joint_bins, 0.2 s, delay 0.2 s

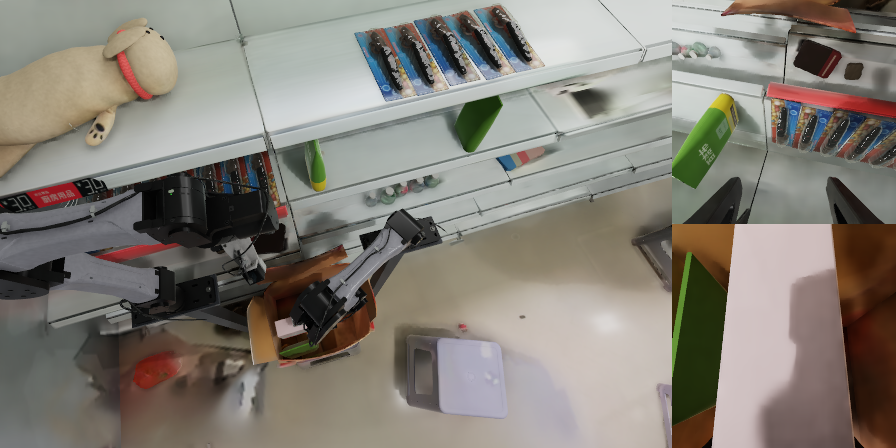R joints 118 179 52 74 17 21, -104 1 -288, 1 63 -78, 100 1 2, 47. L joints -93 77 77 -82 -24 82, 60 58 220, 41 -15 -90, -8 98 -19, 61. Camera -233 -52 816, 37 -10 -92, -27 -96 0

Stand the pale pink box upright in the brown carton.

128 142 145 126 127 127 8 128 128 128 128 128 128 168
